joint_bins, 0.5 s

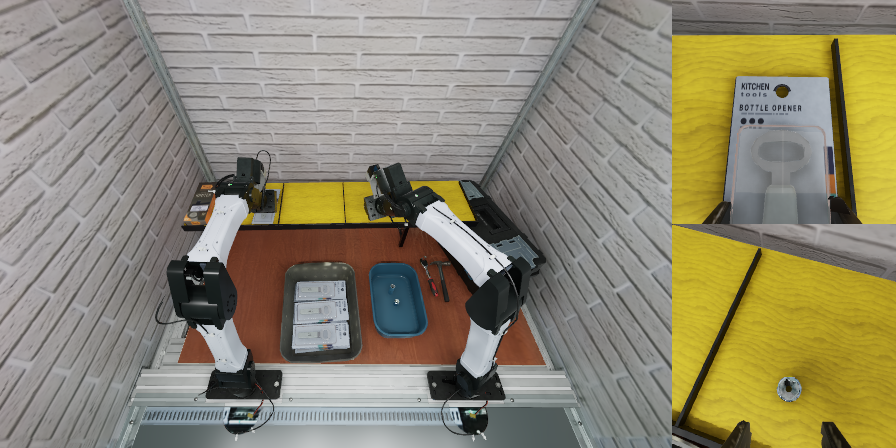R joints 32 107 108 -47 9 8, 449 -57 267, 65 23 -72, 34 -94 1, 42. L joints -3 104 100 -48 -1 -4, 483 288 234, 61 -1 -79, 0 -100 2, 49. Camera -124 61 886, 63 -1 -78, 0 -100 1

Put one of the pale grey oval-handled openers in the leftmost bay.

128 128 127 129 127 127 123 128 131 130 129 128 128 134
